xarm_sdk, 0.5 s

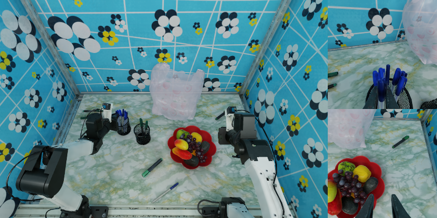R 287 -302 241, 70 1 -72, 1 -100 0, 25. L 446 219 148, 90 -26 -34, -26 -96 4, 10. Camera -112 -46 885, 63 1 -77, 1 -100 -1
right.set_servo_cartesian([287.2, -302.3, 241.4, -179.9, -44.1, 0.5])
right.set_gripper_position(227)
left.set_servo_cartesian([446.2, 219.3, 147.6, 173.9, -70.1, -9.5])
left.set_gripper_position(92)

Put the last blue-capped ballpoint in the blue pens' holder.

right.set_servo_cartesian([287.1, -302.3, 241.1, -179.9, -44.0, 0.5])
right.set_gripper_position(231)
left.set_servo_cartesian([440.5, 223.4, 134.2, 175.3, -67.6, -10.6])
left.set_gripper_position(237)
